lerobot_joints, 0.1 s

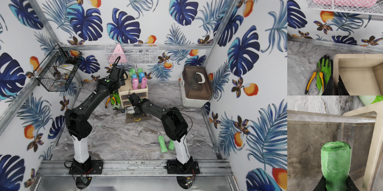R joints 41 117 89 -34 7 -63, 387 5 66, 41 21 -89, 88 15 44, 27. L joints -28 115 116 -42 -30 -24, 521 129 274, 81 15 -57, 18 -98 -1, 8. Camera -116 -58 886, 62 0 -78, 0 -100 0
{"right_j1.pos": 41.2, "right_j2.pos": 117.4, "right_j3.pos": 88.9, "right_j4.pos": -34.5, "right_j5.pos": 7.3, "right_j6.pos": -62.5, "right_grip.pos": 28, "left_j1.pos": -27.6, "left_j2.pos": 115.0, "left_j3.pos": 116.3, "left_j4.pos": -41.7, "left_j5.pos": -30.3, "left_j6.pos": -23.8, "left_grip.pos": 8}

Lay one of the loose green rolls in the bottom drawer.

{"right_j1.pos": 41.1, "right_j2.pos": 118.0, "right_j3.pos": 87.8, "right_j4.pos": -32.1, "right_j5.pos": 7.7, "right_j6.pos": -62.9, "right_grip.pos": 45, "left_j1.pos": -27.6, "left_j2.pos": 115.0, "left_j3.pos": 116.3, "left_j4.pos": -41.7, "left_j5.pos": -30.3, "left_j6.pos": -23.8, "left_grip.pos": 0}
